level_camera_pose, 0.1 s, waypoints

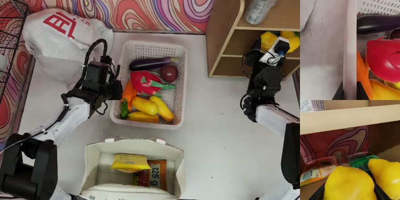R 400 675 496, 34 -9 94, 94 13 -32, 59. L -116 813 398, 29 79 54, 96 -27 -12, 15. Camera 905, 1 92 39, 100 -1 0
R600669374534491594594513468059 L471703349529579554596473488015

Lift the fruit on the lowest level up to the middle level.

R601673377535491593593513467054 L471703349529579554595472489009
